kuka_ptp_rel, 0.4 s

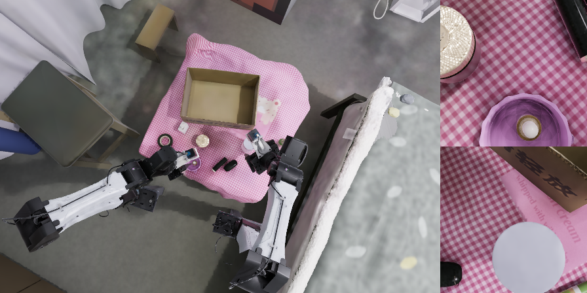R joints -7 79 55 -48 -28 -53, 297 -185 132, 33 44 -84, 78 -62 -3, 71. L joints -39 60 25 -20 7 9, 190 49 69, 37 -45 -82, -77 -64 0, 27. Camera 154 -94 930, 15 4 -99, 29 -96 0

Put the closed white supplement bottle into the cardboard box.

R: PTP_REL {A1 -0.45, A2 0.41, A3 0.47, A4 -0.29, A5 -0.90, A6 -0.57}
R: GRIP(72.4)
L: PTP_REL {A1 10.24, A2 8.00, A3 7.45, A4 -0.48, A5 -6.78, A6 -10.59}
L: GRIP(27.0)
